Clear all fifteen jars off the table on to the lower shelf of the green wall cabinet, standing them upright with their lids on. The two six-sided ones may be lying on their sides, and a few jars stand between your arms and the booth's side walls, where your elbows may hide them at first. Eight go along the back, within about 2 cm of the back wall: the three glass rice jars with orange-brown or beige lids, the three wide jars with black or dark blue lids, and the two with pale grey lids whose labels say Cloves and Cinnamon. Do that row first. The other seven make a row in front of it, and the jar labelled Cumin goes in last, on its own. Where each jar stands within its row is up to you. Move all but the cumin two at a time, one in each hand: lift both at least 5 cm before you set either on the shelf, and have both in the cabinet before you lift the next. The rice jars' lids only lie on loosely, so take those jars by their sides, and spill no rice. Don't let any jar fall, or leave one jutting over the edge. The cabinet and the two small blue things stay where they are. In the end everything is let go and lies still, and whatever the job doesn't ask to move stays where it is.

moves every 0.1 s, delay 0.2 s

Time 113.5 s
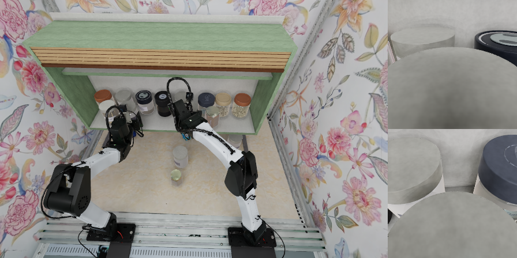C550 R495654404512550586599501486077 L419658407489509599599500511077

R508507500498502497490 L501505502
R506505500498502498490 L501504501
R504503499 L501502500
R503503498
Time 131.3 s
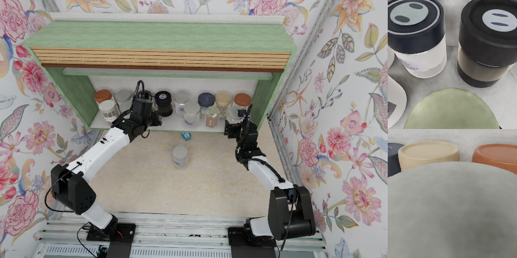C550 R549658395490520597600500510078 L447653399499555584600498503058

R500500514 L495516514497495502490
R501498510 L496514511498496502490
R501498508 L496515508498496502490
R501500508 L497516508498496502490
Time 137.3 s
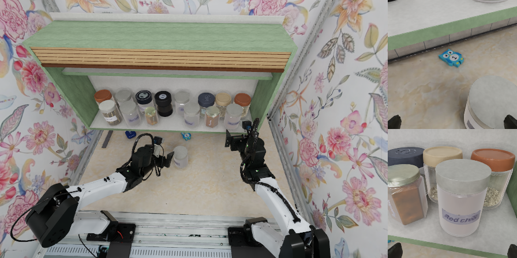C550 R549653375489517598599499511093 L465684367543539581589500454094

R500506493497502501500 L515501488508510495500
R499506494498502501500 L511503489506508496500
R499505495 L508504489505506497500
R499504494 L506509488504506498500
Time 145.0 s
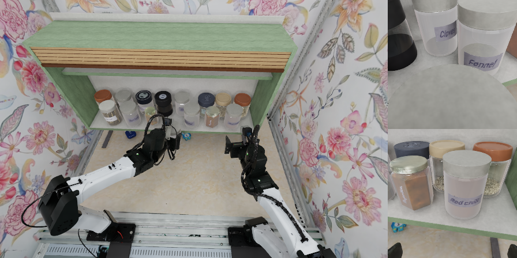C550 R548654367490519598599499510094 L475659378531533589594503466077

L501493501502500498490
L502500501
L502502501
L502502501
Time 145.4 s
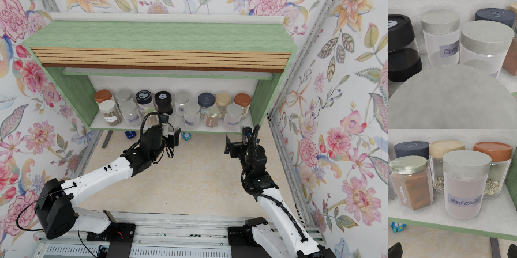C550 R548654367490519598599499510094 L475652377532527591594500467077

L502502501
L502503501
L501503501
L501504501
L501503501
L501503501
L501503501
L501502500
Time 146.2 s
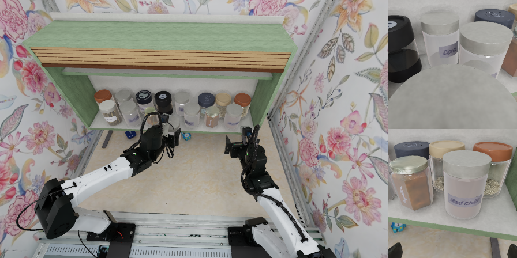C550 R548654367490519598599499510094 L475652378532527591594500467077

hold
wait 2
L496493510500496500490
L492487521501492500490
L489488533500489500490
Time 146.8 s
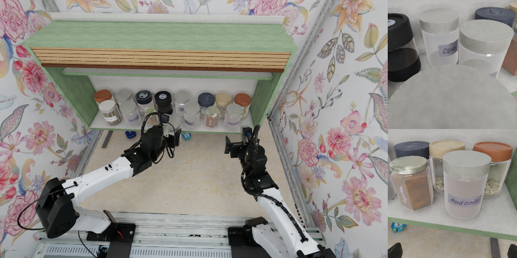C550 R548654367490519598599499510094 L476653378532527591594500467077

L485496539499487501490
L480506543497486502490
L481512540496487503490
L484512529496490503490
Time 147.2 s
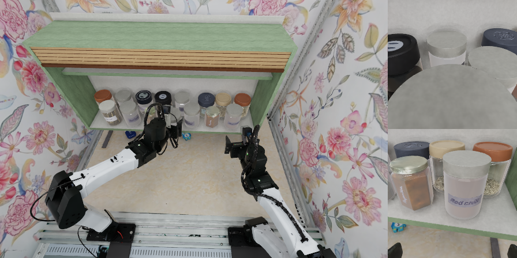C550 R548654367490519598599499510094 L477646386527523593596498473077

L487511523497492503490
L489511518498494502490
L489511518498494502490
L489512517498494502490
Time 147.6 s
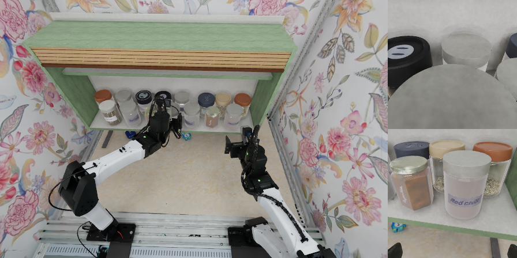C550 R548654367490519598599499510094 L474648398517525595599499483077

L489509514499495501490
L490507510499496501490
L491507508500496501490
L492507508500496500490
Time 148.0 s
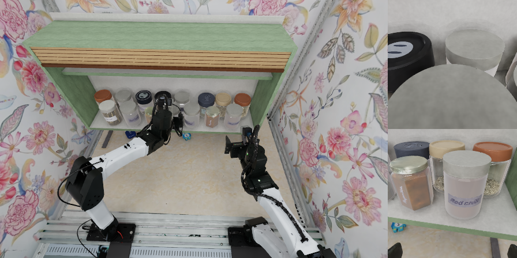C550 R548654367490519598599499510094 L474652402514526595599500486077

L492508508500497500490
L492508508500497500490
L492505506500497501490
L492504505
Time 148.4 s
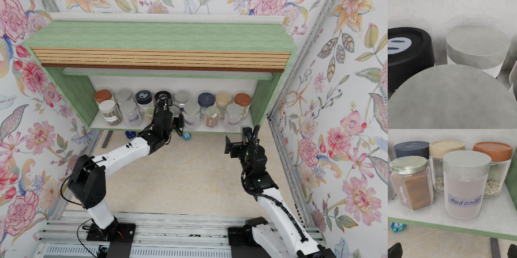C550 R548654367490519598599499510094 L474654403513527596599500487077

L492503504
L492503504
L492502504
L492502504
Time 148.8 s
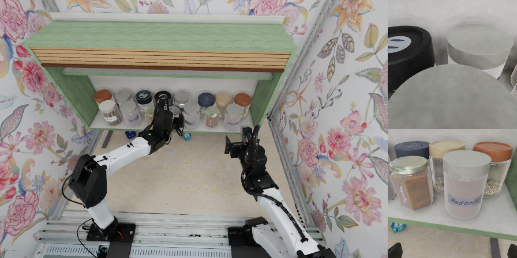C550 R548654367490519598599499510094 L474654404512527596599500487077

L493502503
L494501502
L497501501
hold
hold
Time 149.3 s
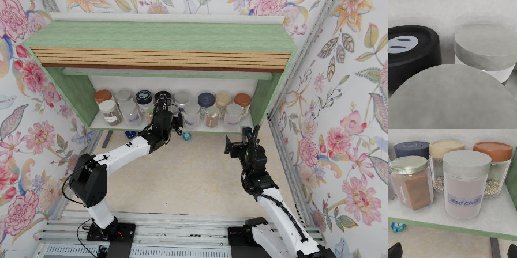C550 R548654367490519598599499510094 L472655405510527596599501490077

hold
L501501499500500500518
L501501499500500500518
L500501499500500500517
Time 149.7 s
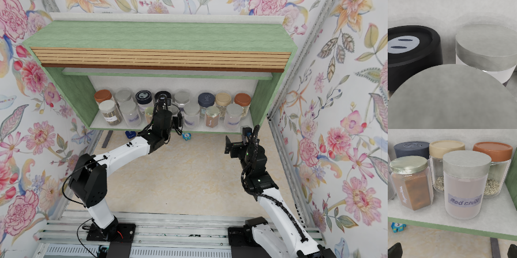C550 R548654367490519598599499510094 L472655405510527596599501490078

L500509498497501502500
L500515496495501503500
L500515496494501503500
L500515496494501503500
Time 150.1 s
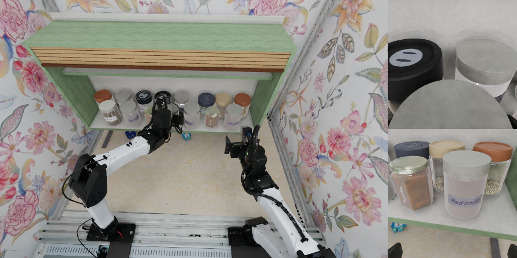C550 R548654367490519598599499510094 L472651406510522597600498490094

L500513497495501503500
L500510497497501502500
L501507498
L501505499
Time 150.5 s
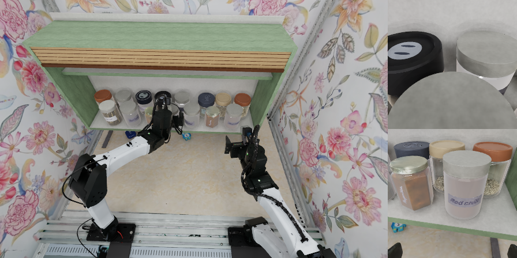C550 R548654367490519598599499510094 L472653405509525596600500491094

L501503499
hold
hold
hold
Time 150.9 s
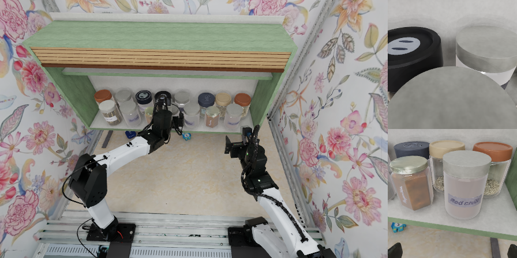C550 R548654367490519598599499510094 L472655405510526596599501490094

hold
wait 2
L498495491
L496490482500499500500
L494483472
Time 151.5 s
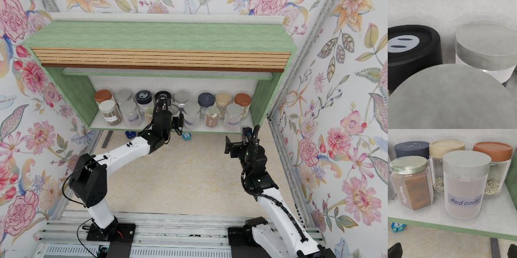C550 R548654367490519598599499510094 L472655405510527596599501490094

L495473466502497499500
L496475461502497498500
L496484460501496499500
L495495460499496500500
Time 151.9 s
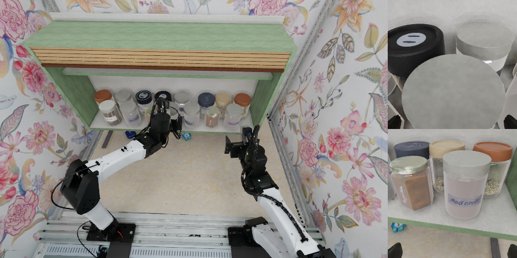C550 R548654367490519598599499510094 L471651397510527596599501489094

L495499460498496500500
L495499463499496500500
L494497467500496500500
L494497473500496499500
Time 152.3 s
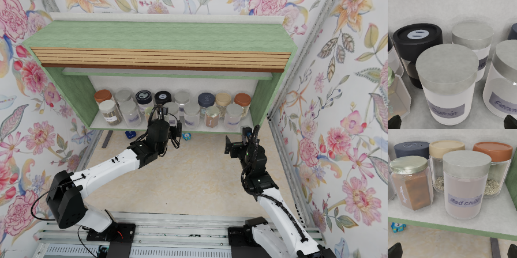C550 R548654367490519598599499510094 L471649384511527596599501489094

L494498484500496500500
L495499487500496500500
L496500488500497500500
L497500486
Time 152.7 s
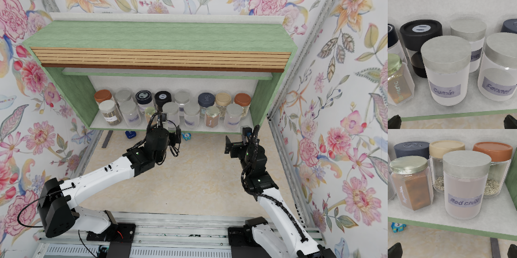C550 R548654367490519598599499510094 L471647376510526596599501489094

L497498487
L497497488500498499500
L497498489
L497499489500499500500
